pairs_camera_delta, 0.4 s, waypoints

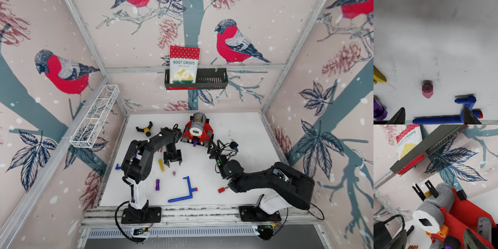R 152 93 792, -23 -82 52, 81 13 58, 60. L -76 245 888, 9 83 55, 99 -14 5, 59. Camera 897, -2 -64 -77

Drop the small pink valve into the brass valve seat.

R: grip=+1 | L: position x=-5 y=+27 z=+5 rotation rx=-3.9 ry=-1.5 rz=+1.3 grip=+1
